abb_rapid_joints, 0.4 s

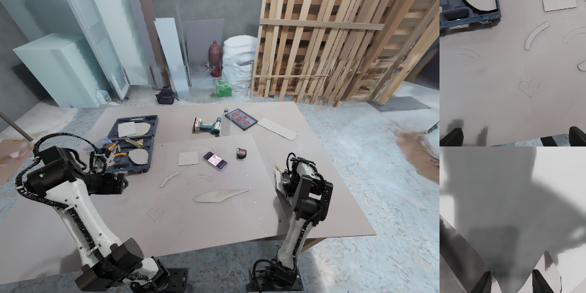R joints -22 126 94 -67 6 -30, 342 -394 19, -18 -5 -98, 13 -99 3, 37. L joints 42 88 115 -95 19 39, 253 384 334, 48 -1 -88, -2 -100 0, 94. Camera -60 -2 872, 68 -1 -74, -1 -100 0
T_ROB_R: MoveAbsJ [-22.5,125.6,93.8,-66.6,6.5,-29.5], vmax, fine, tool0;
T_ROB_R: g_MoveTo 37.3;
T_ROB_L: MoveAbsJ [41.8,88.2,115.0,-94.7,18.9,39.0], vmax, fine, tool0;
T_ROB_L: g_MoveTo 94.0;

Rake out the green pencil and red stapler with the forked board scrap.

T_ROB_R: MoveAbsJ [-25.0,111.7,80.5,-67.2,6.1,-33.7], vmax, fine, tool0;
T_ROB_R: g_MoveTo 0.0;
